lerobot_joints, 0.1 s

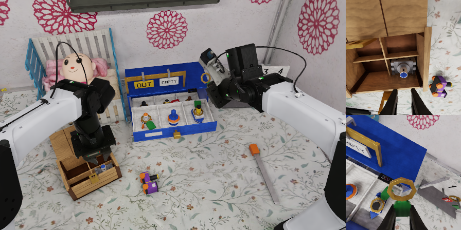R joints 11 86 68 -22 -1 -19, 425 -216 203, 74 18 -64, 41 -88 23, 21. L joints -28 110 91 -72 1 -43, 309 130 102, -2 0 -100, 25 -97 -1, 21. Camera -119 2 745, 65 -12 -76, -18 -98 0
{"right_j1.pos": 11.4, "right_j2.pos": 86.1, "right_j3.pos": 67.7, "right_j4.pos": -22.4, "right_j5.pos": -1.3, "right_j6.pos": -18.9, "right_grip.pos": 23, "left_j1.pos": -28.2, "left_j2.pos": 110.2, "left_j3.pos": 90.5, "left_j4.pos": -72.1, "left_j5.pos": 1.3, "left_j6.pos": -43.4, "left_grip.pos": 23}

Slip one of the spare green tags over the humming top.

{"right_j1.pos": 15.6, "right_j2.pos": 91.4, "right_j3.pos": 79.2, "right_j4.pos": -43.6, "right_j5.pos": -2.8, "right_j6.pos": -21.9, "right_grip.pos": 10, "left_j1.pos": -28.2, "left_j2.pos": 110.2, "left_j3.pos": 90.5, "left_j4.pos": -72.1, "left_j5.pos": 1.3, "left_j6.pos": -43.4, "left_grip.pos": 23}
